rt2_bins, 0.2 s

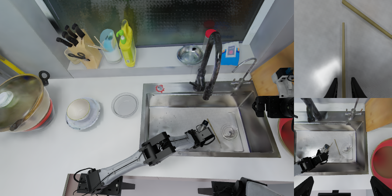R 269 -354 526, 47 -1 -88, 1 -100 2, 95. L 309 -203 14, 42 -25 -87, -53 -85 -1, 24. Camera -1 0 1068, 48 12 -87, 6 -99 -10

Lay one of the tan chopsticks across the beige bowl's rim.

0 128 128 128 128 128 128 0 128 127 126 128 128 128 191
